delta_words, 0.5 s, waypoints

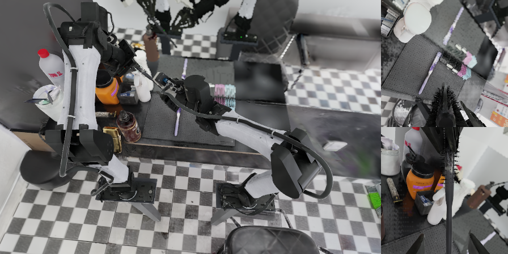R -86 573 483, -70 25 66, 57 -36 74, 43. L -176 509 518, 35 81 47, 75 -54 38, 12. Camera 831, 2 87 49, 100 -2 0

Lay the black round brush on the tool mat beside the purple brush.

R left 37 down 8 away 38 tipaway 2 ccw 3 tipleft 3 close 6 L right 0 close 12
